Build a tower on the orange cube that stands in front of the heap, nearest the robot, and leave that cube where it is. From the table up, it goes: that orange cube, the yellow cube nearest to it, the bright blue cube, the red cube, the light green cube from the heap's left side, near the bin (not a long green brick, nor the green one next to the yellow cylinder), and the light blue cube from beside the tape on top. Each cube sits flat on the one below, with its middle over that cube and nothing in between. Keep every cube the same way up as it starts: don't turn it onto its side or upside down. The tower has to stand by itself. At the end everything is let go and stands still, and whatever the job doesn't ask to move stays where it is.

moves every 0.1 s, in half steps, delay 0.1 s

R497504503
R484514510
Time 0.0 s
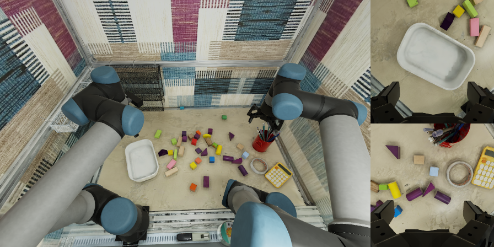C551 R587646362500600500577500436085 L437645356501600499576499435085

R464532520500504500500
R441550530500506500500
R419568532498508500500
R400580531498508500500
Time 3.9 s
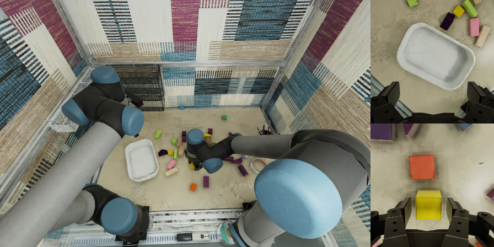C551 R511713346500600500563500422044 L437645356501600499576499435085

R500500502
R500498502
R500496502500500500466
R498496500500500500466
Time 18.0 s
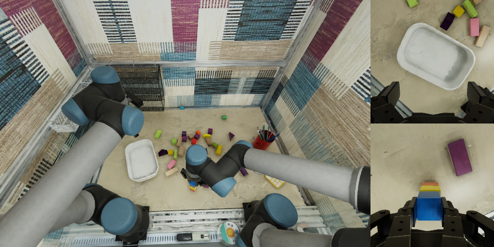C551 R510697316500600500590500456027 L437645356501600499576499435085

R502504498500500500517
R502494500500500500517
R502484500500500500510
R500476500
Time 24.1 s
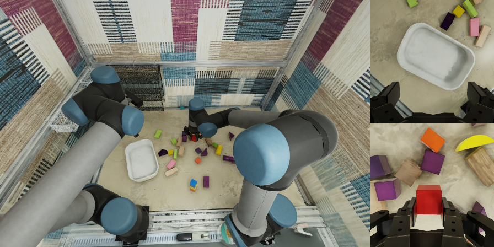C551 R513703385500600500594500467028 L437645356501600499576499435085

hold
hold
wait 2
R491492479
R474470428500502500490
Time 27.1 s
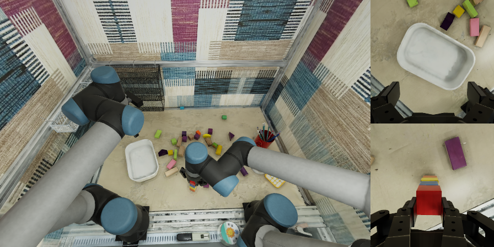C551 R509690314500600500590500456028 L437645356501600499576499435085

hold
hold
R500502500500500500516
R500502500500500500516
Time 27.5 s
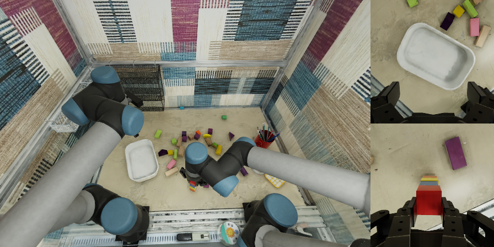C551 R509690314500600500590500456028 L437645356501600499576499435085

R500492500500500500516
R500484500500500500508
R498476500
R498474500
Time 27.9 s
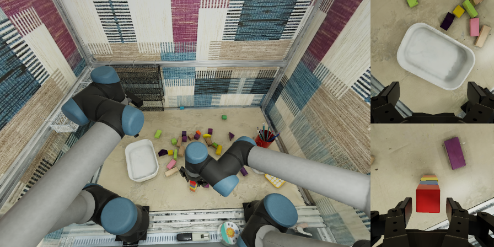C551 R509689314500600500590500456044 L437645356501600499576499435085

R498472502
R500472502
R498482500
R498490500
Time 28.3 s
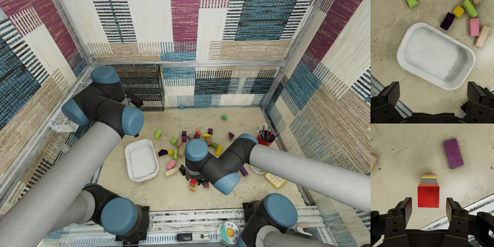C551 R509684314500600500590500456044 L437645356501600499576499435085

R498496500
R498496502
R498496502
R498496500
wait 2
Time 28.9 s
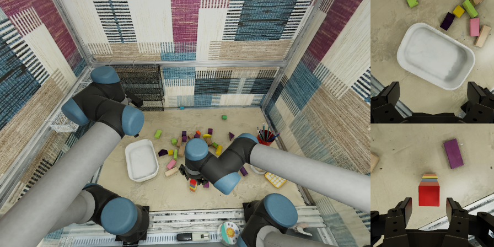C551 R509684314500600500590500456044 L437645356501600499576499435085

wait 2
R494498512500504500500
R476496540500512500500
R451496583500526500500
R429504624500536500500
R416516658500546500500
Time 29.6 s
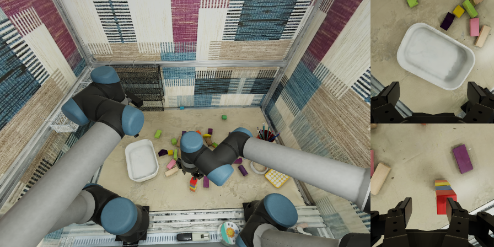C551 R503683323500600500585500447044 L437645356501600499576499435085

R414534683500552500500
R417554697500556500500
R430572700500554500500
R443584687498550500500
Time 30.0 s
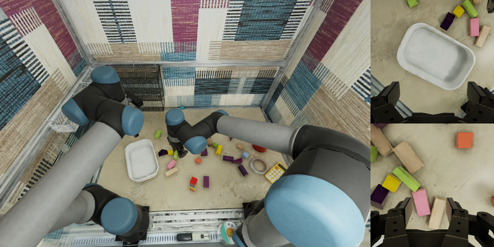C551 R488689357500600500564500423044 L437645356501600499576499435085

R459586663498544500500
R473578625500536500500
R487554579500522500500
R495528534500510500500
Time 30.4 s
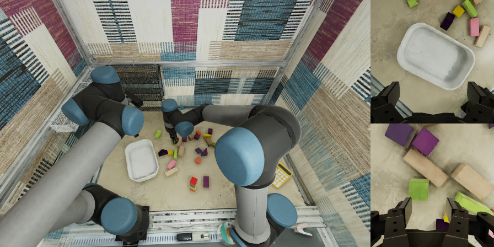C551 R481703384500600500541500409044 L437645356501600499576499435085

R500510508
R500504500
R500506500
R500506500
R500506498
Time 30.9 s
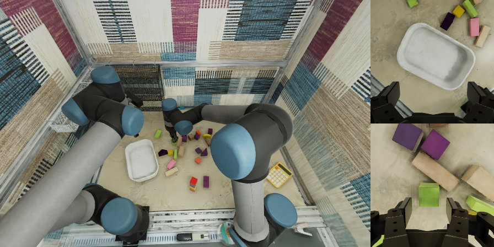C551 R480705387500600500539500408044 L437645356501600499576499435085

R502502498
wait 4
R503508503
R505518505
R505524505
R502524502
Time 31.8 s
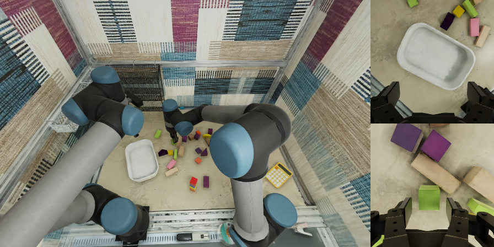C551 R481707388500600500539500408044 L437645356501600499576499435085

R500522500
R500520500
R502516500
R502512498
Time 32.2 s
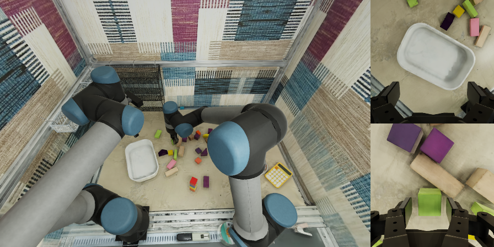C551 R481711388500600500539500408044 L437645356501600499576499435085

R502508498
R500504500
hold
R500500500
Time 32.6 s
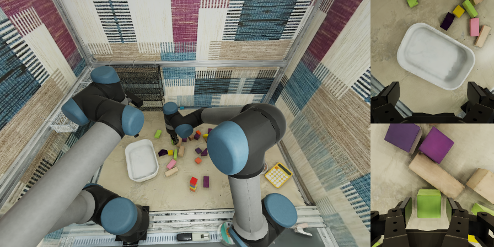C551 R481712388500600500539500408044 L437645356501600499576499435085

R500498500500500500467
R500498500500500500467
R500494500500500500468
R500490500500500500482
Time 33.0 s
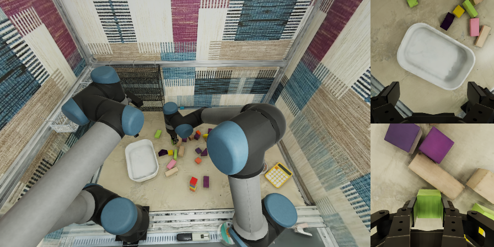C551 R481712388500600500539500408028 L437645356501600499576499435085

R500480500500500500482
R498472502500500500482
R498466502
R498466502
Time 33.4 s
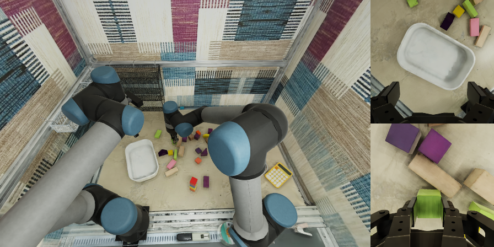C551 R481709387500600499539499408028 L437645356501600499576499435085

R498466502
R498464502
R498464502
R498464502
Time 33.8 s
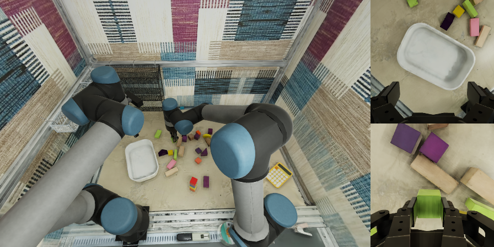C551 R481705387500600499539499408028 L437645356501600499576499435085

R498474502
R498484502
R498490502
R498492502
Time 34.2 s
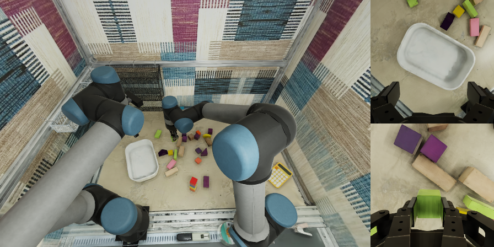C551 R481702387500600499539499408028 L437645356501600499576499435085

R498494502
hold
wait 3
R502490489500496500490
R509468457500488500490
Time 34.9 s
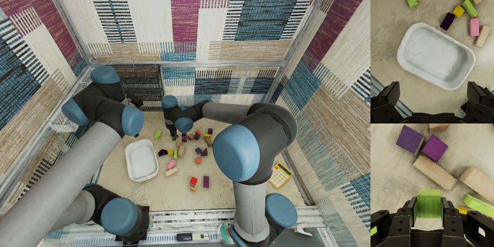C551 R481701388500600500539500408028 L437645356501600499576499435085

R519440412500474500490
R533420365500462500490
R548412331500454500490
R564418309500448500490
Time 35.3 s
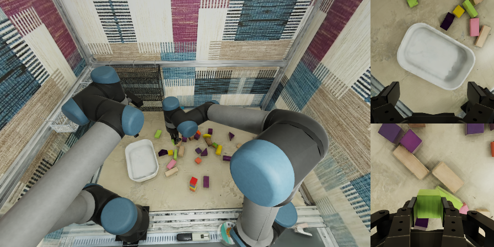C551 R485689370500600500554500416028 L437645356501600499576499435085

R576430301500446500490
R584450307500446500490
R585470323500450500490
R581488349500454500490
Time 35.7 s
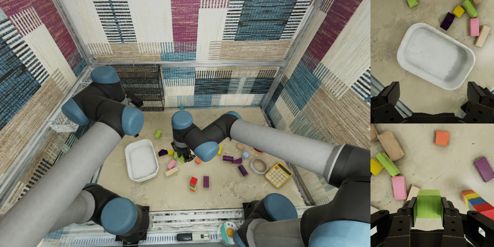C551 R499677335500600500579500439028 L437645356501600499576499435085

R566500385500464500490
R544506429500478498490
R519506467500490498490
R504504491
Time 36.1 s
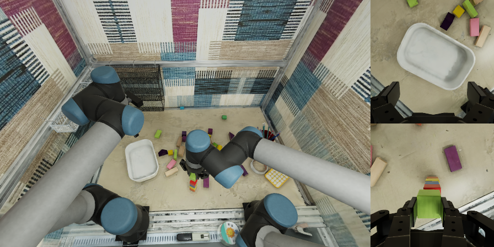C551 R510676316500600501590501456028 L437645356501600499576499435085

R502504498
R502504498
R502504498
R502504498
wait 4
R500510500
R500518500
R500520500
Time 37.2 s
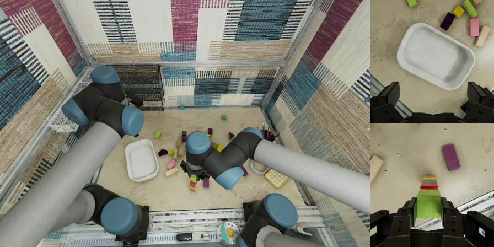C551 R510677316500600500590500457028 L437645356501600499576499435085

R500514500
R498512500
R498510500
R498510500
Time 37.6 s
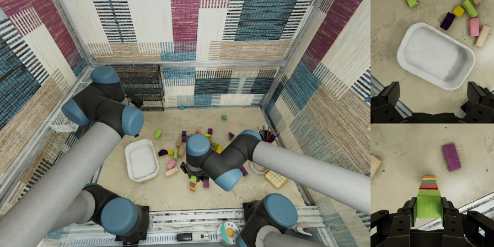C551 R510680315500600500590500457028 L437645356501600499576499435085

R500504502
R500502502
R498500502
hold
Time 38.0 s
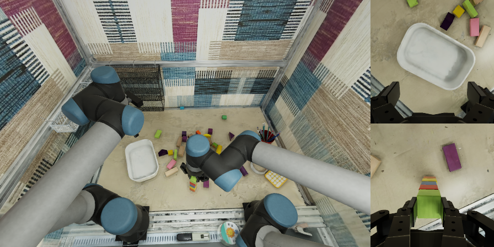C551 R510681315500600500590500457028 L437645356501600499576499435085

R498500500500502500516
R500500500500502500516
R500492500500502500516
R498484502500500502508
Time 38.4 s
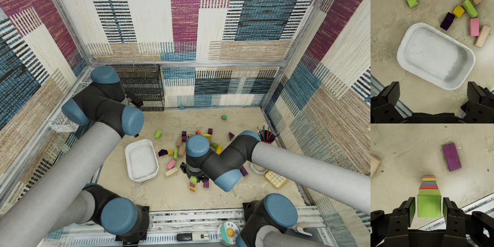C551 R510681315500600500590500456040 L437645356501600499576499435085

R498474500
R500472500
R500470500
R500472502
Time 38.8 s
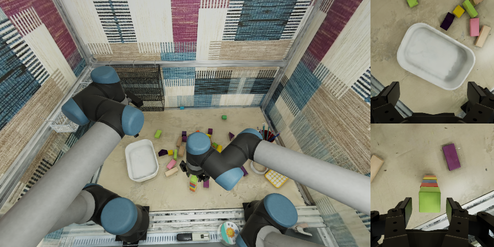C551 R510677315500600500590500456044 L437645356501600499576499435085

R498480502
R500490500
hold
hold
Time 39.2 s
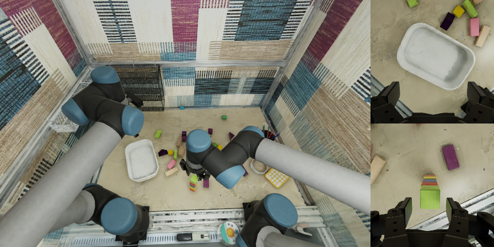C551 R510674316500600500590500456044 L437645356501600499576499435085

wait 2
R502502508
R510510528502502500500
R523522556504506501500
R542534585506510501500
R560544605508512500500
R582552619510514500500
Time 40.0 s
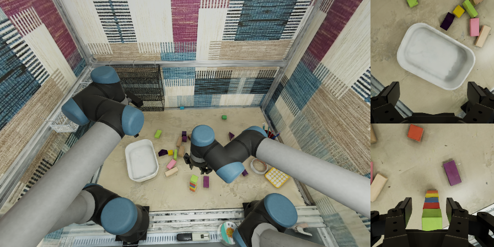C551 R515678327499600503588502452044 L437645356501600499576499435085

R604558624512514497500
R626560622511516495500
R644562611511518493500
R659560596511518493500
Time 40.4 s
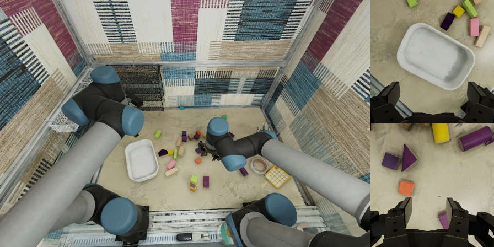C551 R535688349501599511583505445044 L437645356501600499576499435085

R665556576510518492500
R666552555510518488500
R659548534508518488500
R647542516506516488500
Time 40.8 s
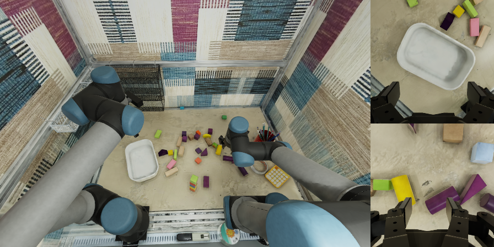C551 R564698363509598517576504435044 L437645356501600499576499435085

R628534502504514489500
R605528495502512489500
R578520491500510492500
R547512491501506496500
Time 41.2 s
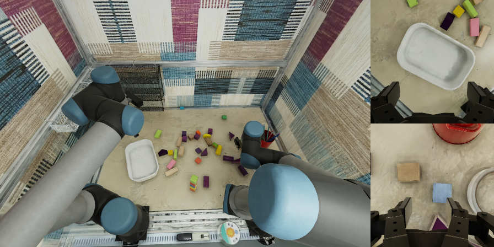C551 R587704364517597518570501429044 L437645356501600499576499435085

R521506495
R505504497
hold
hold
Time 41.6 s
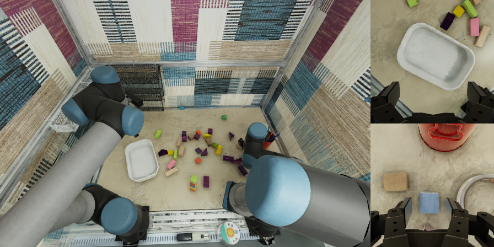C551 R591705363519596518569500428044 L437645356501600499576499435085

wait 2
R500510502
R502518502498502500500
R502524502
R500524500
R500526500
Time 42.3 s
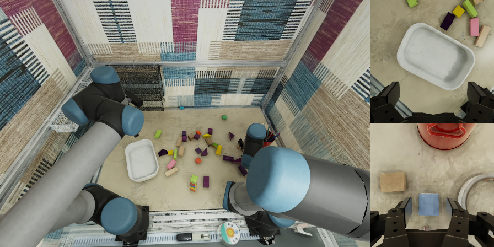C551 R591708363519597518569500427044 L437645356501600499576499435085

R500526498
R500522498
R500518498
R500514500
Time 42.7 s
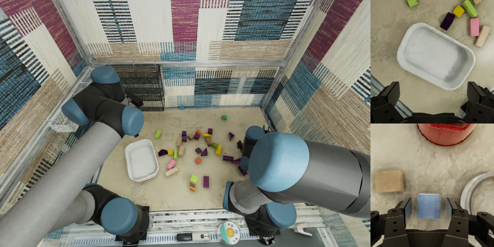C551 R591712363519597518568500427044 L437645356501600499576499435085

R500510500
R500506500
hold
R500500498
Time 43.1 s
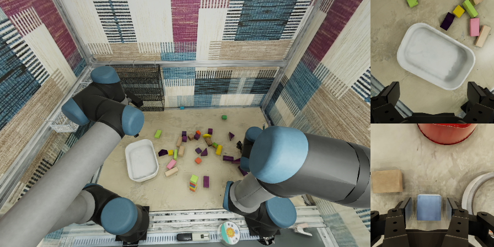C551 R591713363519597518568500427044 L437645356501600499576499435085

hold
R500498498500500500467
R500498500500500500467
R500494500500500500468
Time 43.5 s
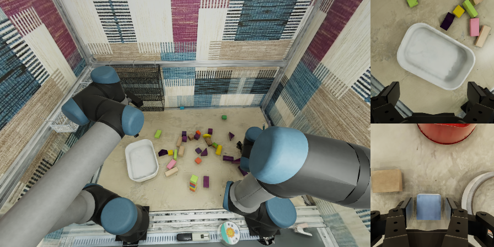C551 R591713363519597518568500427035 L437645356501600499576499435085

R500492500500500500483
R500484500500500500483
R500476502500500500483
R500470502
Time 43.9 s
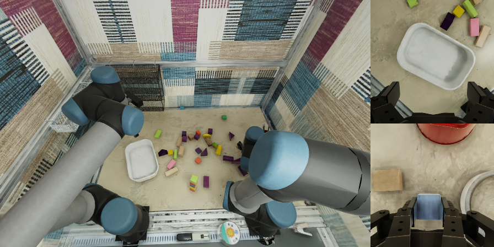C551 R591712363519597517568500427028 L437645356501600499576499435085

R500470502
R500470502
R501470504
R501470504
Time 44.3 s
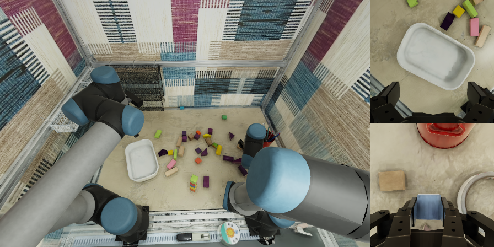C551 R591707363519597517568500427028 L437645356501600499576499435085

R500470502
R500480502
R500490502
hold
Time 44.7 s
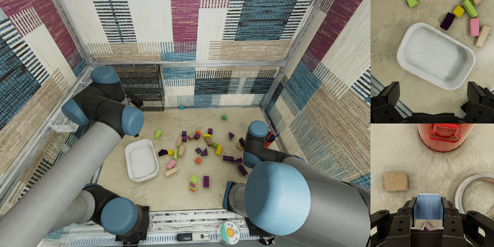C551 R591703363519597517568500427028 L437645356501600499576499435085

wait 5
R492496502500496500490
R468490505500482500490
R432480507498460500490
R394470503498438500490
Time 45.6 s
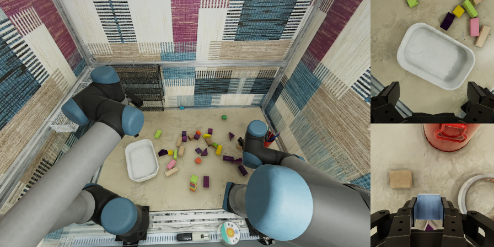C551 R588701364518597518573500432027 L437645356501600499576499435085

R361460494498422502490
R337450479498408502490
R323442460498398502490
R317436434498390500490
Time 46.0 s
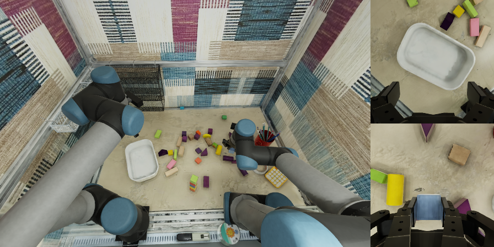C551 R562694362506597523597500476027 L437645356501600499576499435085

R320434409500388500490
R331434386500390500490
R350434370502394502490
R375436362502400502490
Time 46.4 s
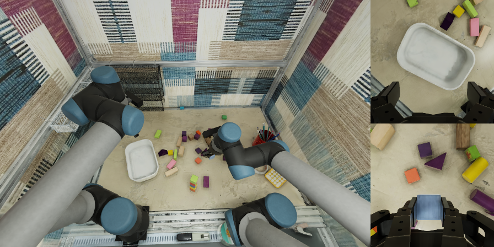C551 R530682344489597521589500545027 L437645356501600499576499435085

R400442365503410503490
R426452379502426502490
R450464405500444502490
R472478441500464502490
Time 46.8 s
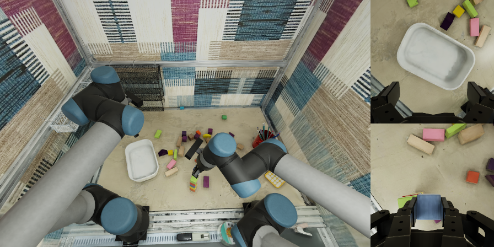C551 R512672321479597513553500585027 L437645356501600499576499435085

R488490474500484502490
R496496493
hold
hold
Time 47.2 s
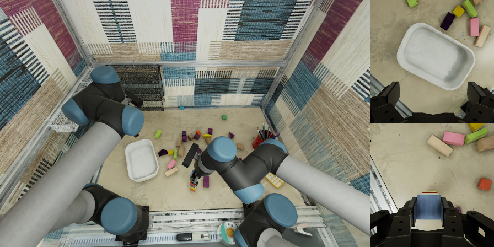C551 R510669315476597511544500590027 L437645356501600499576499435085

hold
R500508500
R500514500
R500518500
R500520500
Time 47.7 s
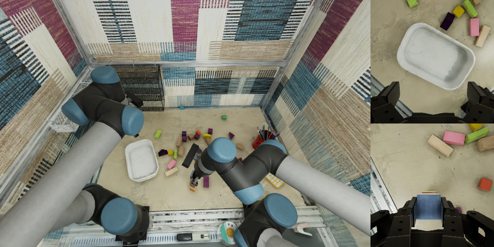C551 R510671315476596512543500590027 L437645356501600499576499435085

R500520500
R500518500
R500514500
R500512500
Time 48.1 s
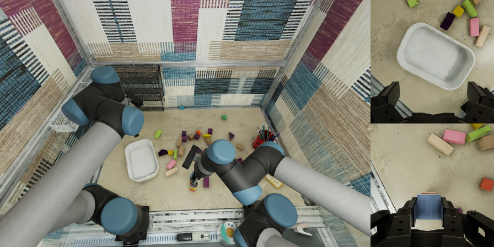C551 R510673316476596512543500590027 L437645356501600499576499435085

R502508498
R502506498
R502506498
R500506500
R500504500500502498517
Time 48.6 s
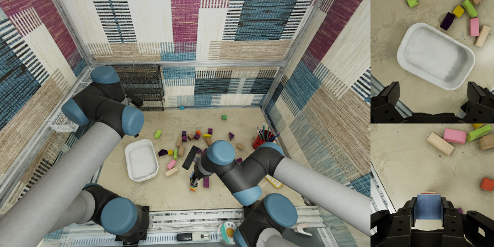C551 R510674316476596512543500590027 L437645356501600499576499435085

R500502500500502498517
R500494500500500500517
R500486500500500500509
R500476500
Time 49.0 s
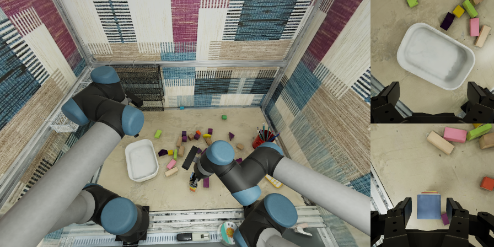C551 R510674315477597511544500590044 L437645356501600499576499435085

R500472500
R500470502
R500470502
R500480502
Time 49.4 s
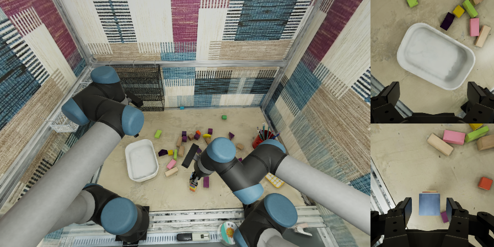C551 R510670315477597511544500590044 L437645356501600499576499435085

R498490500
hold
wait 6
R511490512
R537468537
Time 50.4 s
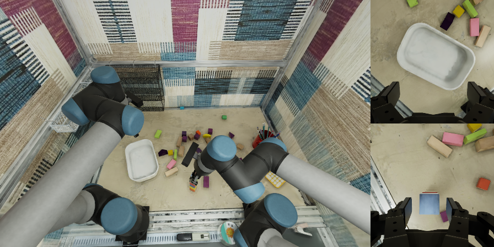C551 R510668316477597512544500590044 L437645356501600499576499435085

R567442563
R589426570
R588428556
R565448535
